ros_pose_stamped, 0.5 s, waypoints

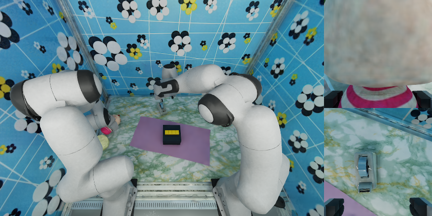R 576 33 147, 0 2 -100, 36 -93 -2, 77. L 397 468 39, 0 0 -100, -47 -88 0, 78. Camera -114 66 881, 63 1 -77, 0 -100 -1
right_pose: {position: {x: 0.5764, y: 0.0329, z: 0.1473}, orientation: {x: -0.983, y: -0.184, z: -0.001, w: 0.008}}
right_gripper: {position: 0.0770}
left_pose: {position: {x: 0.3970, y: 0.4678, z: 0.0390}, orientation: {x: -0.970, y: 0.243, z: 0.001, w: 0.002}}
left_gripper: {position: 0.0780}

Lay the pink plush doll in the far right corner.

right_pose: {position: {x: 0.5656, y: 0.0233, z: 0.1524}, orientation: {x: -0.981, y: -0.196, z: 0.003, w: -0.003}}
right_gripper: {position: 0.0779}
left_pose: {position: {x: 0.3970, y: 0.4679, z: 0.0389}, orientation: {x: -0.972, y: 0.237, z: 0.003, w: -0.001}}
left_gripper: {position: 0.0777}
